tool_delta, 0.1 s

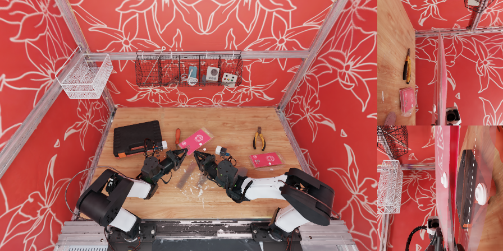R 32 705 413, -64 11 76, 7 99 -8, 18. L -21 711 432, 75 0 66, 4 -100 -5, 9. Camera 875, -1 77 64, 100 1 0

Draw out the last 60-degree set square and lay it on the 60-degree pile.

R500502500500500500501 L499503501501500519497
